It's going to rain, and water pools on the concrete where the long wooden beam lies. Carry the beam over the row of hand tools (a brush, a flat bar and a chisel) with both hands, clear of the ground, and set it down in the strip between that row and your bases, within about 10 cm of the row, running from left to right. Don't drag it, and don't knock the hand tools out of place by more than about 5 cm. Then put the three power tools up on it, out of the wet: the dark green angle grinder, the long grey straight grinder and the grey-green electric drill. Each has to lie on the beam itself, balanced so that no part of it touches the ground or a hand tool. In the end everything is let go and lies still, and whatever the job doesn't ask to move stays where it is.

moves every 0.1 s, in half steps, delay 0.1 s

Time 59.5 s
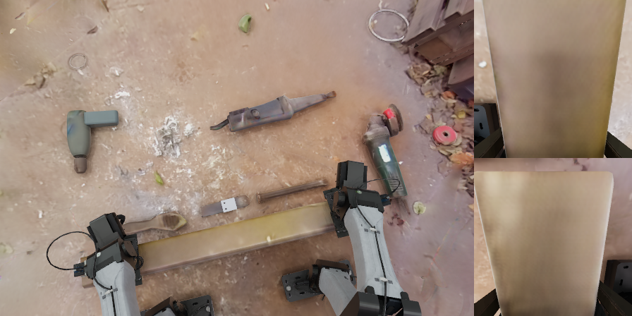C571 R578720283526596506522501402087 L428723250474596494480501598085

R492526492496512505500 L514526494498496491500
R492526492498516506500 L514526494498494491500
R492520492498516506500 L514526494498494491500
R492492492496516507500 L514498494499494489500
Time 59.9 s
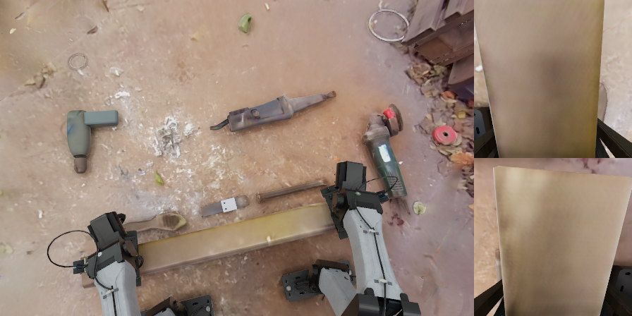C571 R578721284527596508527501404092 L427723251472596495482500598091

R494462492498516506500 L514470494499494489500
R499416502501510504500 L510424501501498490500
R504382516508506502500 L506392508505500491500
R515394527510492503500 L490408535507514491500
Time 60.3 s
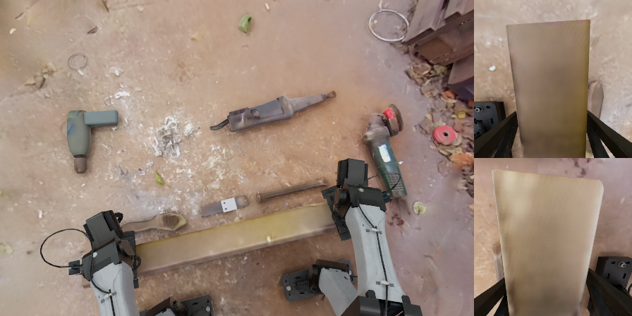C571 R577717281524597502525496403092 L427717250473596493482503598091

R525422530507478504500 L480440555507526490500
R524454519501476504500 L488478544500526484500
R528472520498470506500 L487504546499528481500
R533482524500468508500 L482514557501532482500
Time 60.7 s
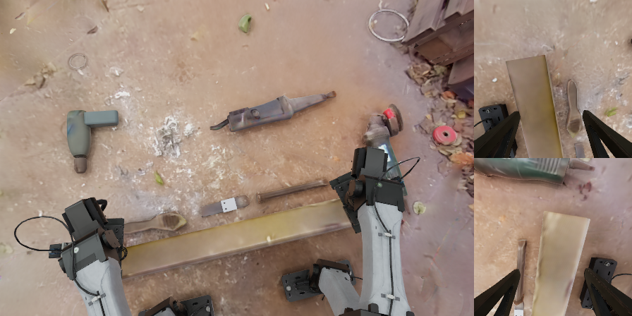C571 R580702287523597510537500407092 L423702258470595501496498600091

R531486523500470508500 L484516558503530482500
R533488532502466509500 L481516559503532482500
R537488538504464507500 L478516564505534483500
R534490533506468508500 L481516559504530485500
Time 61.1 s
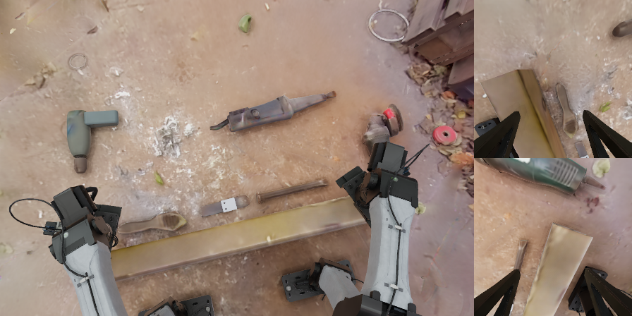C571 R585701291518598512553500415092 L418703268472596507514496599091

R534490533506466508500 L481520561504534485500
R535490537508464508500 L477520566506536485500
R533490536509468507500 L479518561506532487500
R533490536509466507500 L481520561504532487500
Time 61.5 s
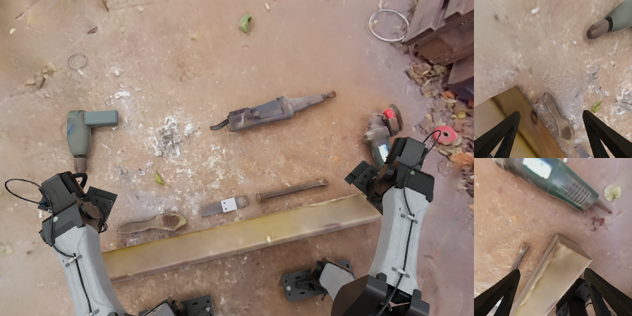C571 R591701296513598516568503427092 L412703278474595515532494594091

R537488538509464507500 L477520566506534487500
R536488535509468505500 L477520560506530487500
R536490535511466505500 L477522560506532487500
R539488538513464506500 L473522567507536490500
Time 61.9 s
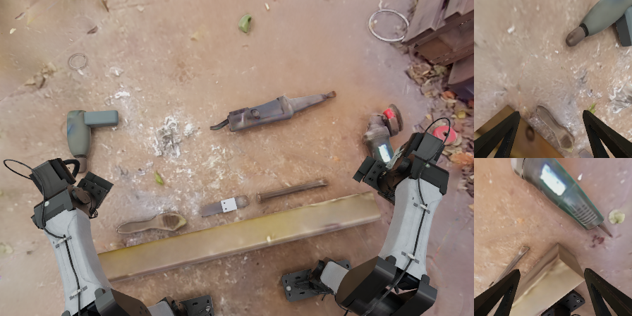C571 R596701301508598521581506442092 L407704288476595522548493587091

R536488535511470505500 L476522562509532490500
R535490537513468506500 L479524561507534490500
R539488540513466504500 L475524566509534490500
R538490536513470504500 L476522562508532492500
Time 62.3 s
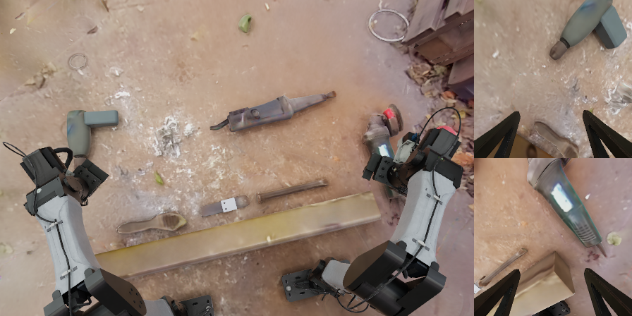C571 R601701306502597525591509458092 L401704299477593529564491577091

R537490538513468504500 L476526562507532491500
R539490538515466504500 L473526565508536492500
R536490535515470504500 L474526561508532492500
R536492533515470504500 L475528559508532494500
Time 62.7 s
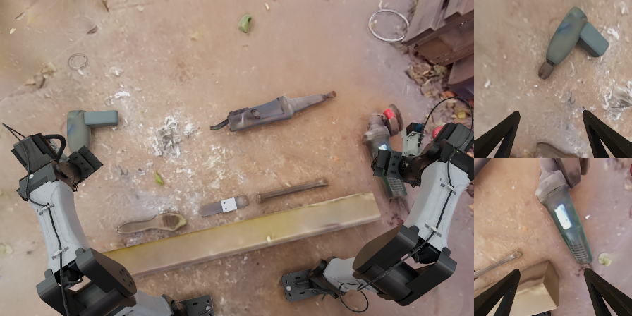C571 R606700312497595530597510477092 L395705310479591537577492564091

R539490538516468502500 L471528567510534494500
R536492535516472502500 L474526561510532494500
R530502533514470502500 L475534559510532494500
R528508533514470502500 L475536559507532496500
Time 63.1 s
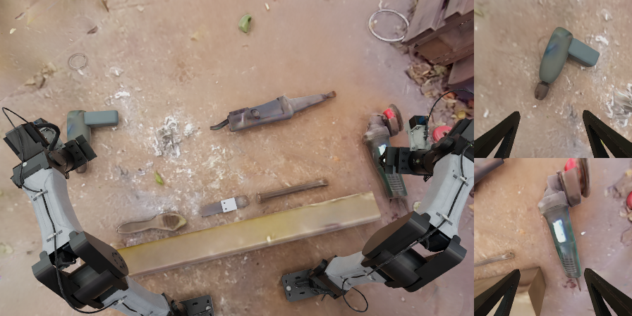C571 R611700317493594535600509496092 L389705320481588544587494550091

R528510533514472502500 L475538557507532496500
R521504522512484503500 L488538534505522491500
R514504518510488503500 L495544526503518490500
R512504518510490501500 L495544524503516490500
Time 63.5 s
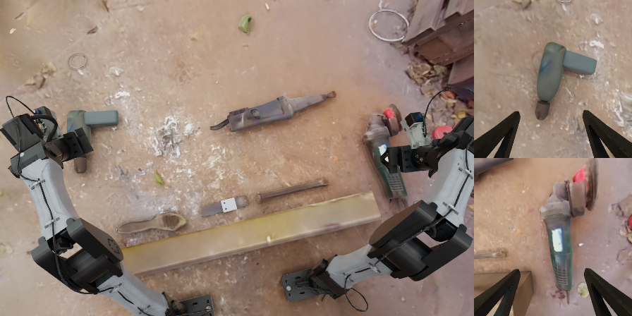C571 R613703320489592536599507512092 L385708328482586548593498537091

R512510518508492502500 L495548524503516490500
R509512513507494504500 L499552518501514490500
R506512510505496505500 L501548517501512488500
R504510509505496505500 L502544515501510488500
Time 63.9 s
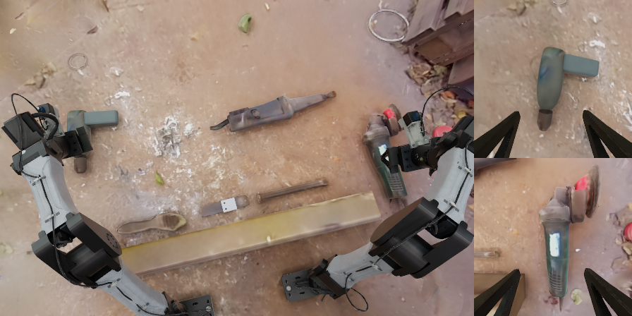C571 R614704322489592538598504520092 L383711331482585550595502530091

R502512509505498505500 L504542516501510488500
R502514509505498505500 L504542514501508488500
R501514504502498507500 L506544514500508485500
R498518499499500510500 L509542511500508485500
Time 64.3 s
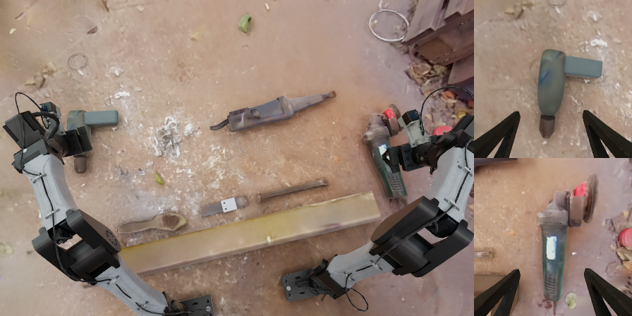C571 R615704324490591540597500525092 L381712333482584551596505526091

R498516499499504510500 L510538507500506484500
R498512499501506511500 L512536503501504482500
R498508499501506511500 L512534503501502482500
R497508497499506512500 L513534504501502482500
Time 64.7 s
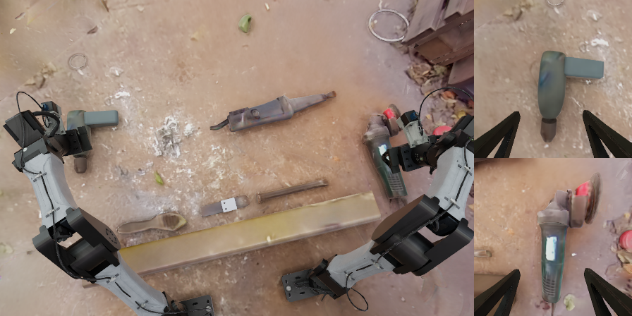C571 R615705324489591540596500527092 L381713334482584551597506525091

R497508497499508512500 L512536501501502482500
R496506499499506510500 L513532499500502484500
R498502499500506506500 L509518498499500487500
R501498498501506504500 L503506497500498492500
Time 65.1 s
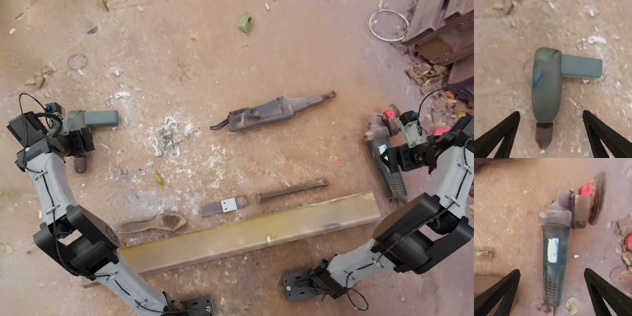C571 R615707324486591540596503527092 L383717335488585551597501522091

hold
R503500497 L494496498
R503500497 L494498498
hold
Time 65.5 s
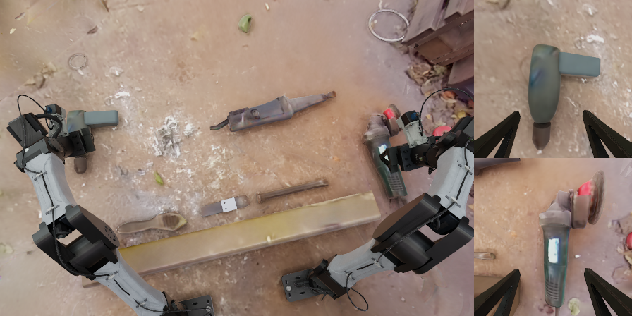C571 R615706324486590541597504525092 L383717334490585551597498523091

hold
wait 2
R500522506500504500500 L492514512504506501500
R500544515498508499500 L485530523508512502500
R494568521498508501500 L484548533508514502500
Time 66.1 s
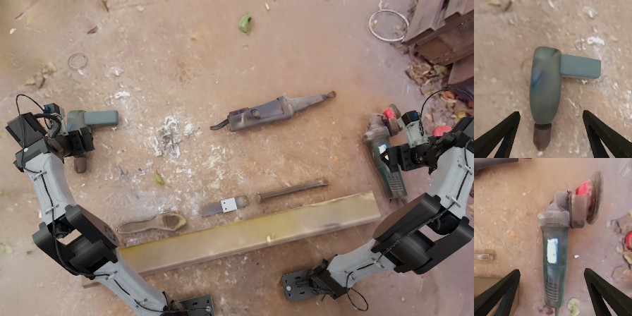C571 R616707325487590542597503523092 L382717336490584553597498523091

R487582523495506503500 L488560536506514502500
R482586526493502502500 L493560540504512501500
R477582529494500500500 L499554541501510502500
R480572526 L501544540501508502500
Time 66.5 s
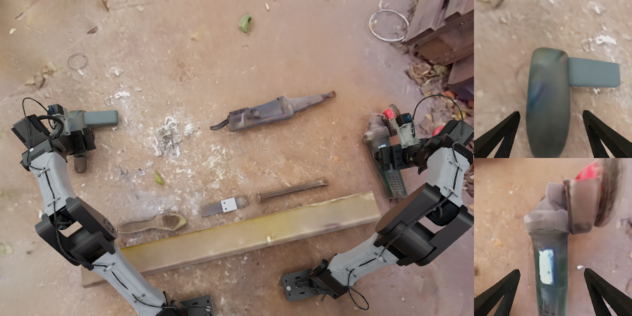C571 R616719329488589543598504520092 L378728341492583555598497520091

R482564520494500500500 L504538538501508502500
R487542511494500498500 L507522527501506502500
R491526504 L514510518501506502500
R493514502 L517502513501506502500
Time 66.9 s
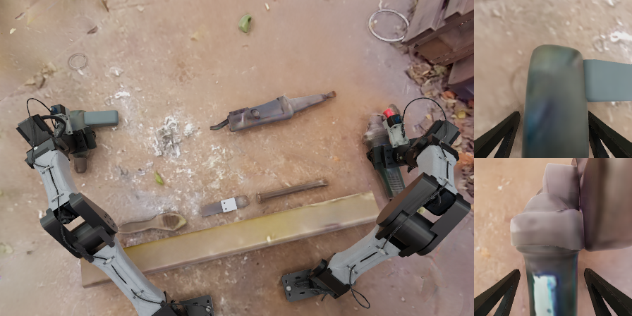C571 R615727332486590542598506519092 L376734344492583556598497520091

R493512502 L517498513501506502500
R493512502 L518500511499506502500
R493512502 L518500511499506502500
R494510500497498497460 L516500509499506502460
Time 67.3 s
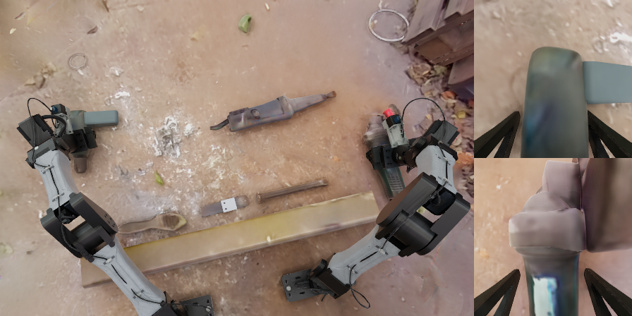C571 R614727332487590542598505519092 L376734345491582556598497519091

R496506501497498497460 L509500505499504502460
R500504500498500499460 L502500501499502502460
R496504499498500501460 L508500502501504498460
R496504499498500501460 L508500502501504498460
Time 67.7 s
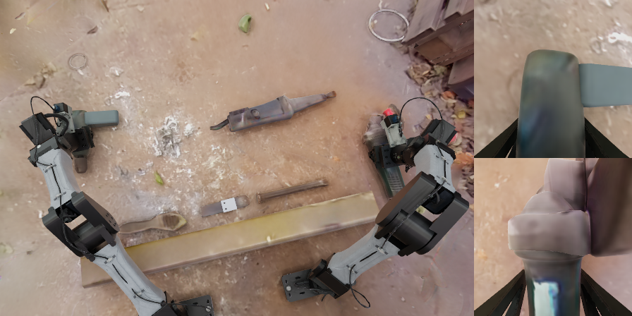C571 R614728333488590541598504519070 L377734346491582556598498519064

R496504499498500501460 L508500502501504498460
R501478504502500499490 L505464505504504501490
R503452511507498498490 L502428509509504505490
R506424516512498495490 L498388516515504506490
R511392526517498492490 L494348521520504510490
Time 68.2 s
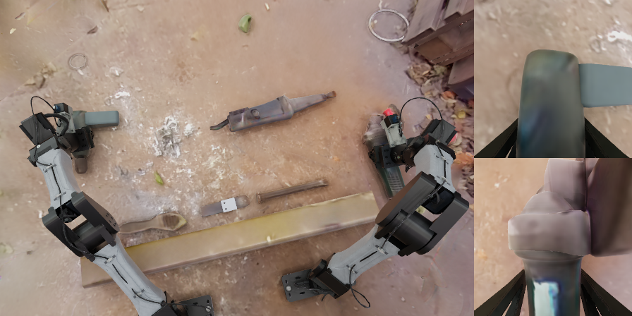C571 R614728333488590541598504519070 L377734345492583555598498518064

R513394529519498493490 L490350526522502510490
R515398535523498492490 L481354538529502514490
R518398540527498491490 L475354545535500516490
R518398540527498491490 L475354545535500516490
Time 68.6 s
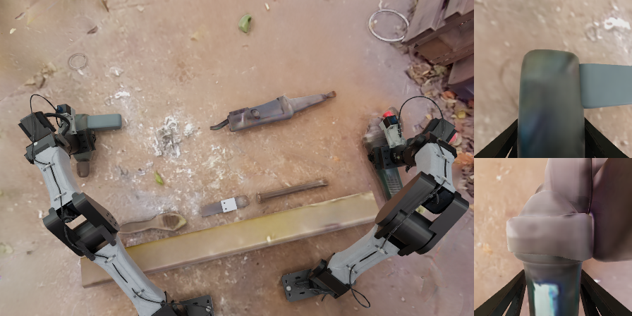C571 R613727331487592536598506519070 L380733342495587549599496516064

R517398542527498491490 L475356543535498514490
R517398542527498491490 L475354545535498514490
R519402543528498489490 L478360542534498514490
R523374550533498486490 L478326542535500514490
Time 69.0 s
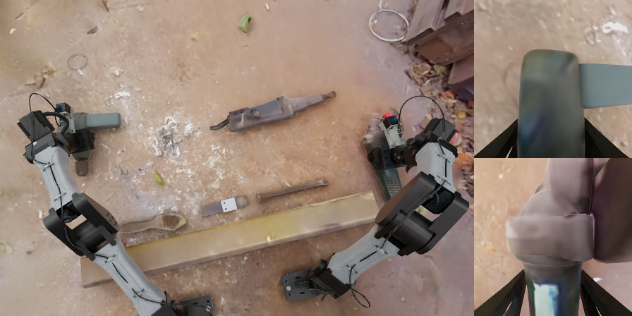C571 R612727330486593535598508519070 L379732343494586550599497516064

R522378548533496486490 L486348529528500510490
R520360545533496486490 L489338524528500510490
R509348527523496492490 L511358484515498504490
R502336515516498494490 L529370448504498499490
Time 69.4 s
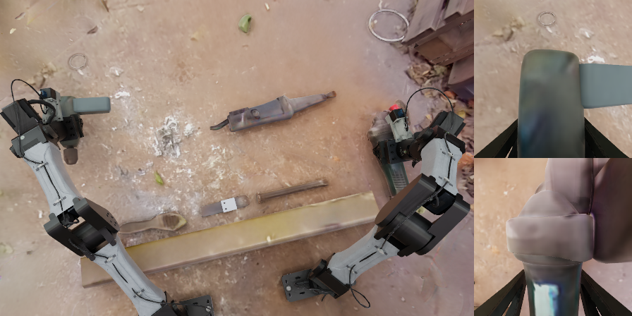C571 R614719333487592537598506519070 L376715348490579560599501515064

R507358521521498491490 L527396449
R512378524527498487490 L523400457504498501490
R509396519524498490490 L515406469507498504490
R501408511517498492490 L516420465
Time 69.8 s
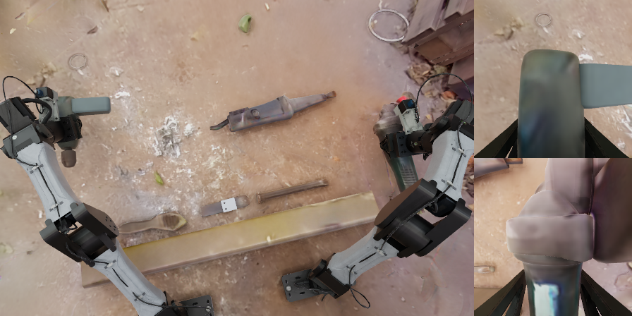C571 R615708333487592536598507518070 L380707343492581558599499515064

R499412510517496492490 L517430463504498501490
R504414516519498491490 L516436465502498501490
R506416516519498491490 L515436469
R504420514519498491490 L513436468
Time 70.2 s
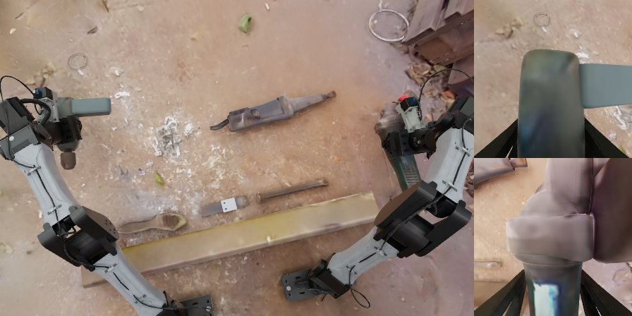C571 R614704332485593535598509518070 L382705340493582556599498515064

R505424512517498492490 L513432468503498503490
R503428511517498492490 L513432470505498504490
R504432514517498492490 L507432477507498504490
R506438514519498491490 L504436480507498504490
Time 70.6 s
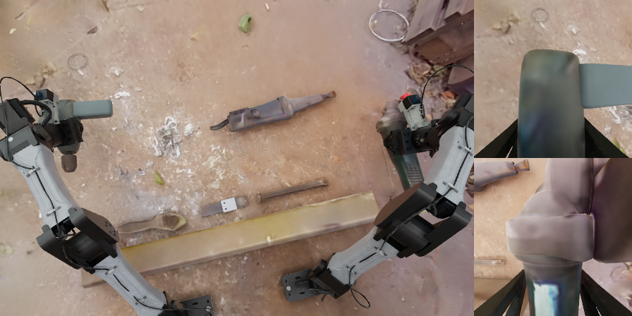C571 R614701332485593534598509518070 L384704338494584555599497515064

R504442514517498492490 L503440482507498504490
R503444513517498492490 L503440482507498504490
R503444513517498492490 L502440484507498506490
R505444512517498492490 L502444484507498506490
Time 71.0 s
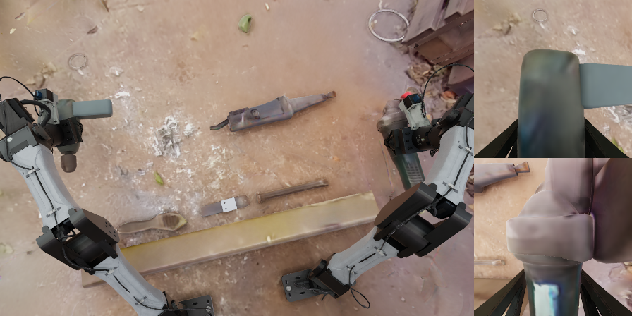C571 R614701332485593535598508518070 L384702338494583555599497515064

R503448511517498492490 L499452487507498504490
R500454508514498494490 L498470491
R498462508512498495490 L495492495
R498476508509498498490 L497512497
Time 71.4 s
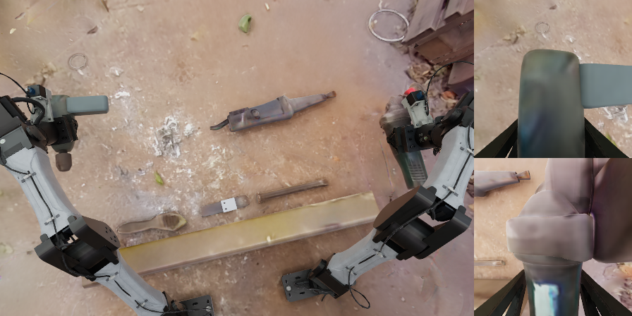C571 R614696333488591539598505519070 L385694336492581558599499515064

R500494506 L498522499
R501506502 L499520502
R502510501 L501512504
R502510501 L499510504
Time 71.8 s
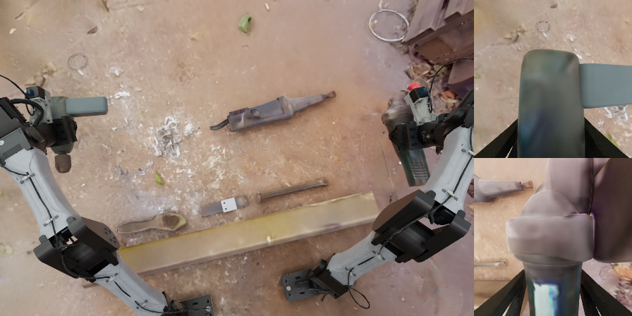C571 R614693334488590542598504519070 L385694335492581558599499516064

R502510501 L501512504
R502510501 L501510504
R480510488496492499490 L505512489
R459510476495484496490 L510512474498502499490
R437510459491476495490 L517508453496504499490
R413508446489472495490 L519484441498506501490
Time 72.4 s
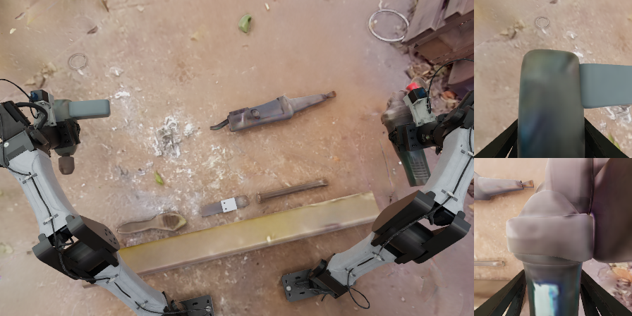C571 R613693333488590542597502523070 L386700334494583556599497516064

R413506448489470495490 L512454449507508506490
R411506448488470497490 L514436452512510510490
R414514445487470496490 L518440451512510510490
R412522438485470496490 L525454447509512507490
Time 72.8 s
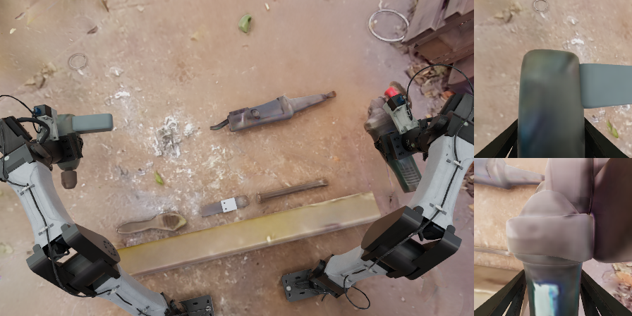C571 R600690327485591540593498537070 L387701325494584554599496516064

R434528446482476497490 L523472463505512504490
R434530446482476499490 L521486462501512502490
R434532446482476497490 L520492458501512502490
R422534437480472496490 L523492446501512502490
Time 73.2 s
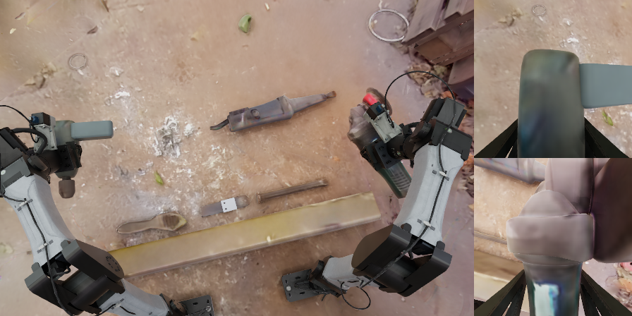C571 R590689322483591537587497549070 L389697319494582556599497514064

R436534447482478499490 L518486459503510503490
R434534446481476501490 L517480463505510504490
R433536444482476499490 L522480460505512504490
R422540437477472500490 L528486452504514501490
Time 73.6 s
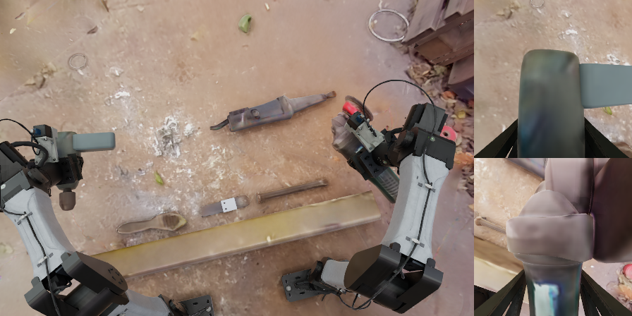C571 R578688315481592533579494561070 L391698310495583556599498512064

R437540445477478500490 L523492463502512501490
R439540445479478500490 L523496463502512499490
R439542445479478500490 L525500457501512498490
R427544436475474499490 L529502448501514496490
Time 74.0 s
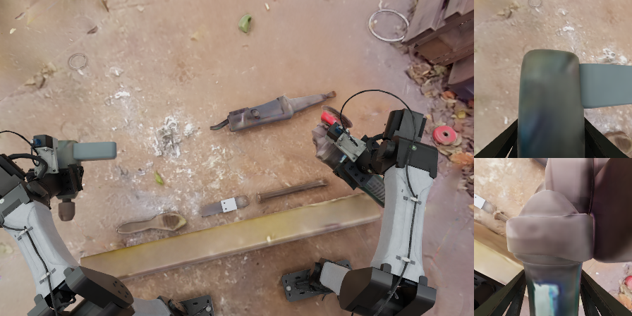C571 R567687309478593529569494572070 L394696303495582556600499510064

R442544446475478499490 L523500463502512499490
R443544444475478499490 L525500463502512499490
R443546444475478499490 L530502461501514496490
R431546435473474499490 L534506453502514494490
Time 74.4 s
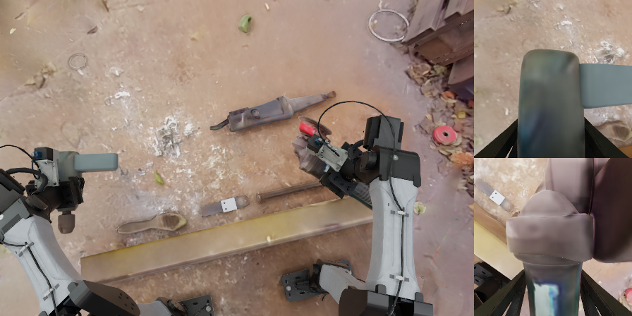C571 R556686304474593526558494581070 L395696296495582556600500508064

R447546444473482499490 L527506464502514494490
R447546444473482499490 L527508464502514494490
R445548445474482497490 L530510461502514494490
R432548437472478496490 L536514452502516492490
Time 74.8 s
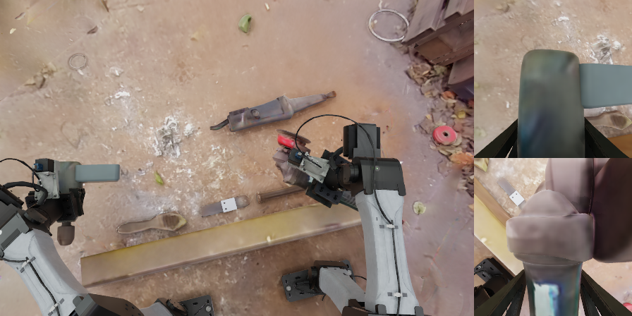C571 R545686297471593521545494589070 L397695289496582557600501506064

R451548447472486496490 L533512466500514492490
R455548446472486496490 L532512467502514492490
R451548447473486494490 L533514466503516490490
R438550439473480494490 L536516454501516490490
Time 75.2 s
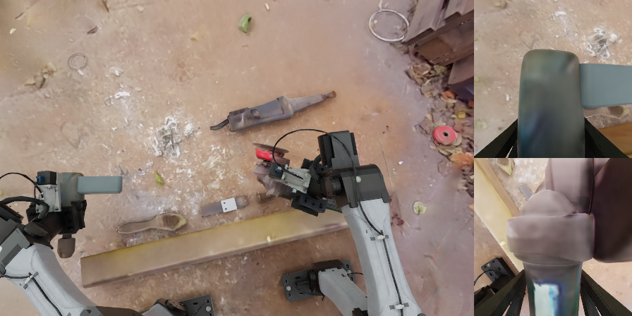C571 R534685291467593516532495595070 L399695281496582557600502504064

R454548450473486492490 L530516467501514490490
R456548450475488493490 L531518469503514490490
R451548451476486491490 L535518466503516488490
R439548443476480491490 L540522455502516486490
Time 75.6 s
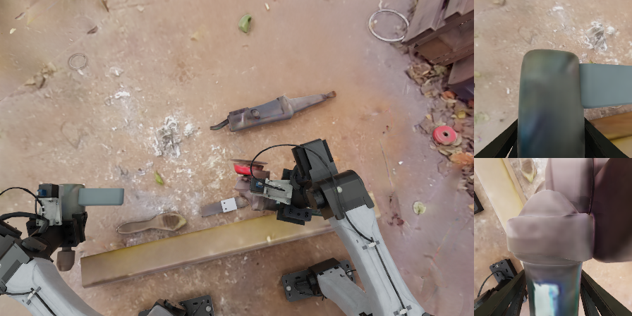C571 R524685284464593510518497598070 L401694274496583556600503502064

R456548456477488492490 L536520469504516487490
R458548459478488490490 L535520472504516487490
R452550457480486488490 L538520469506516485490
R439550450480480488490 L542522460505516483490
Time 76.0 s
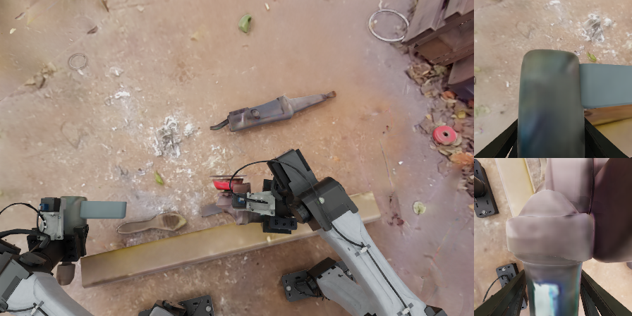C571 R514685277460592504505498600070 L403695266497583556600504500064

R456550463480488488490 L537520473504516485490
R456552465479488486490 L536520475506516485490
R447554466482486484490 L539520472507518483490
R432554460483480485490 L544524461505516481490
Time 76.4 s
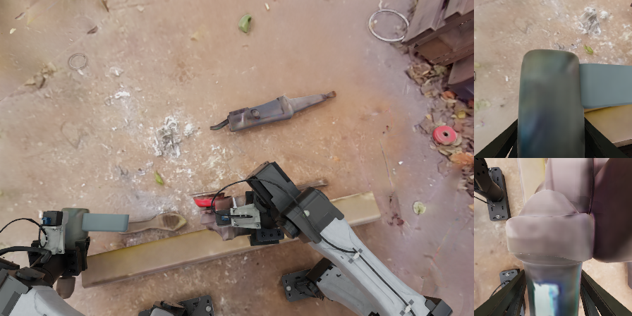C571 R505684270457590499492498600070 L405694259497583555600505497064

R448550471483486485490 L538524475507516481490
R447544473487488488490 L537524479509516482490
R439538472491486489490 L542524477510516480490
R422536466492480492490 L547526466510516478490
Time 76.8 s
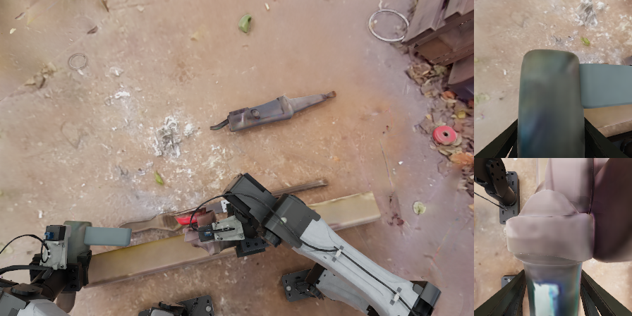C571 R496686264457590491479500598070 L407695251498584554600506495064

R441534475491486489490 L541524478510516480490
R447544481492486492490 L536532489512516480490
R454552487496488493490 L536540498512516479490
R457556490496488491490 L537542500511512476490
